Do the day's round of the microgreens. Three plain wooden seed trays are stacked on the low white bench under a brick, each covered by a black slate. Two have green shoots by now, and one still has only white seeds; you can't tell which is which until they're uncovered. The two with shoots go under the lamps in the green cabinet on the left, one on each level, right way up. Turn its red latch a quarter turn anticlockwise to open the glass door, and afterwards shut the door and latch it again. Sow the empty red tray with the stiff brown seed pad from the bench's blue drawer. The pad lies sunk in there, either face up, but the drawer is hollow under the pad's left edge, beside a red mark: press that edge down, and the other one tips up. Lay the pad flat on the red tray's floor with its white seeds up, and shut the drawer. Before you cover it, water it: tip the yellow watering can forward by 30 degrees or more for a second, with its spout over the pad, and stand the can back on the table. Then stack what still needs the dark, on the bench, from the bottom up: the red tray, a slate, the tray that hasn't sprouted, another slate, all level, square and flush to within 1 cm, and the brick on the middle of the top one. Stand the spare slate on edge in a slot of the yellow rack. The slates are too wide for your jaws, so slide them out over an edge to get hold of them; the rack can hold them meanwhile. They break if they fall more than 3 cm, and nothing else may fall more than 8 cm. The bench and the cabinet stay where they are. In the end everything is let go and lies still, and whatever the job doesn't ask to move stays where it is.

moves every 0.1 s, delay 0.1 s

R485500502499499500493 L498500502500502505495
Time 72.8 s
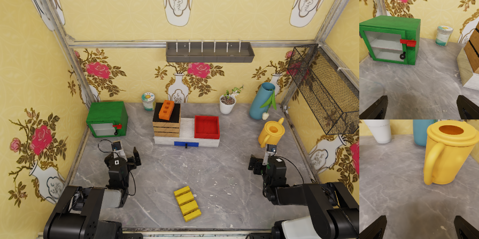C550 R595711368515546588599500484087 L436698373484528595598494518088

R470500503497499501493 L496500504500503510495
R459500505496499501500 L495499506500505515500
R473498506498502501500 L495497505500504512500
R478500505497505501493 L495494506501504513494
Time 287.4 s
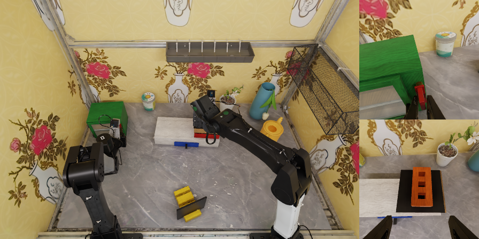C550 R530668394507565575599500490074 L424700406503520598596528492010

L500499500501515576500
L501499500501516578500
L502499500501517579500
L503499500501518580500
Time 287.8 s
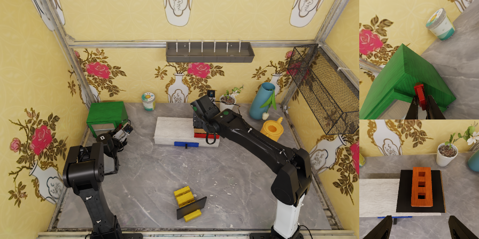C550 R530667394507565575599500490074 L423700406501520598551584482010

L504500500500518580500
L504500500500518580500
L505501499499514557500
L505502499499510535500
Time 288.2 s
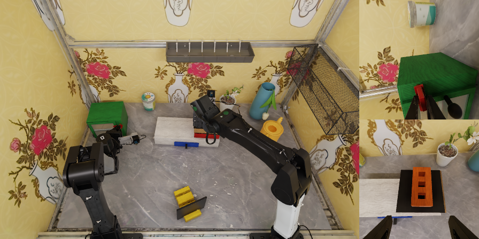C550 R530667394507565575599500490074 L423699406501519598476595482011

L505503499498507518500
L505503499498505510500
L505503499498504507519
L505503499498504505519
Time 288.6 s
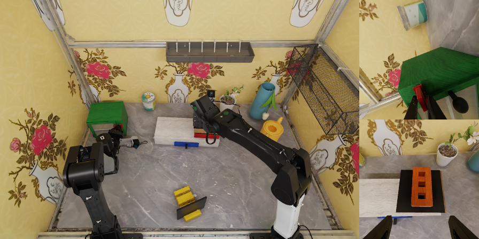C550 R530668394507565575599500490074 L423700406502520598464592482024

L504502499499503502511
L503499500
L501498500
L500498500
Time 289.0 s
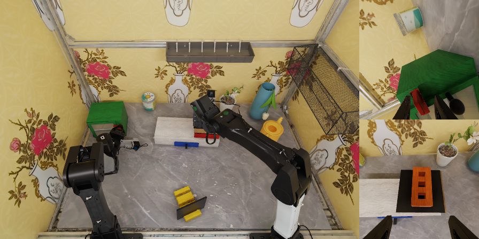C550 R530668394507565575599500490074 L424701406504522598462591482030

L498494486
L496492472
L496487462501497493507
L495481465502496490507
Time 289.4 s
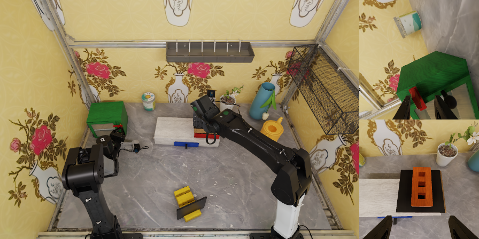C550 R530668394507565575599500490074 L426701400505523597463591480033

L493482477503496490500
L493485480501495484512
L494489478499495479512
L495488474498494474518
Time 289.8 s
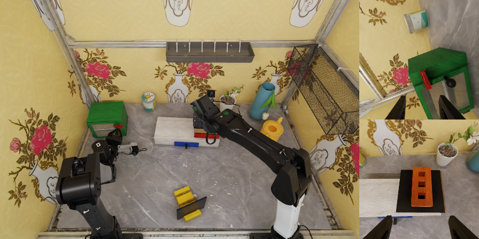C550 R530668394507565575599500490074 L425694393505520598474595482047

L495486473499493471512
L495493480498494477507
L496502487497496484500
L496508493496497490500
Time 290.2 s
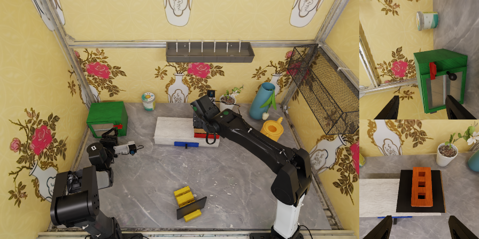C550 R530668394507565575599500490074 L425688388505518598493598482059

L495509494497497494500
L495507494498498496500
L495505494498498496500
L496504496499498497500
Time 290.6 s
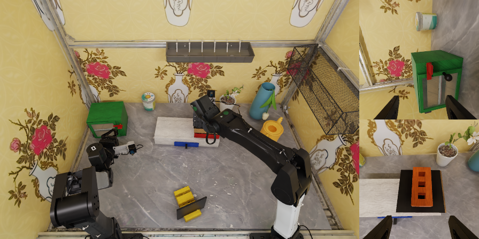C550 R530668394507565575599500490074 L424690387505520598498598480059

L498501498
hold
L499497500
L499497500
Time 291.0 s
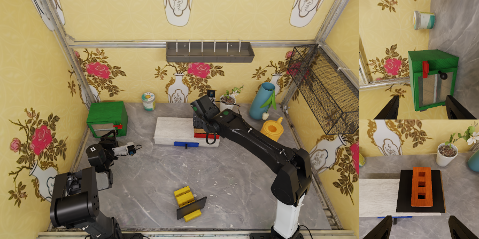C550 R530668394507565575600500490074 L424691387504521598500598479059

L499497500
L499498500
L499498500
L499498500
L499498500
L499498500
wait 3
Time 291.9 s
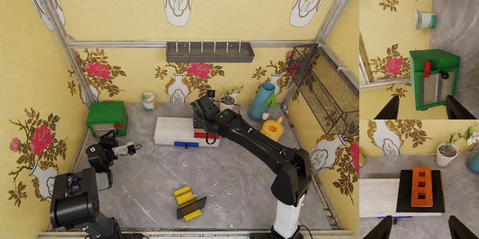C550 R530668394507565575600500490074 L424691387504520598500598480059

hold
hold
hold
hold
